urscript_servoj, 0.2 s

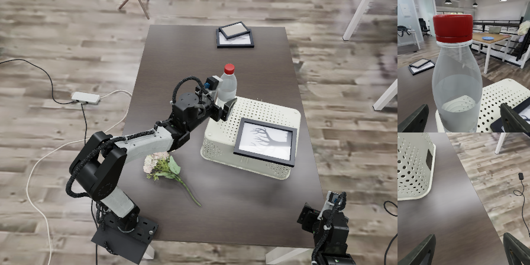R joints 17 48 12 -2 14 10, 266 -269 91, 81 0 -59, 1 -100 0, 80. L joints -20 88 52 33 1 0, 458 145 282, 94 -35 -6, -35 -94 0, 89. Camera -108 -9 929, 50 22 -84, 39 -92 -1
servoj([0.3033, 0.8373, 0.2155, -0.0293, 0.2402, 0.1758]) # right
rq_move(38) # right
servoj([-0.3444, 1.5441, 0.9033, 0.5745, 0.0108, 0.0047]) # left
rq_move(13) # left

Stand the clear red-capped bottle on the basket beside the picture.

rq_move(39) # right
servoj([-0.3125, 1.3393, 0.7694, 0.4834, 0.0496, 0.0070]) # left
rq_move(11) # left
